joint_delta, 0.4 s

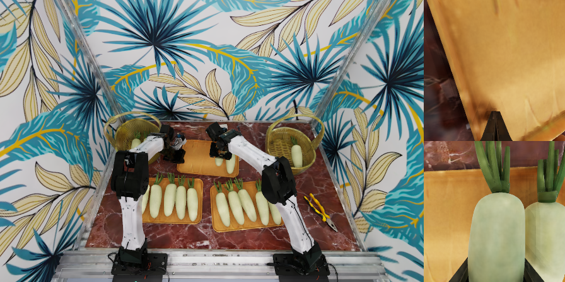R joints 36 137 122 -55 11 41, 461 -4 64, 37 6 -93, -10 -99 -10, 49. L joints -7 125 92 -44 22 8, 450 184 17, 15 -40 -90, -33 -88 34, 0. Camera -100 37 889, 62 0 -79, 0 -100 1

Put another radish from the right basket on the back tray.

R502502460547502496478 L501518480496484498500
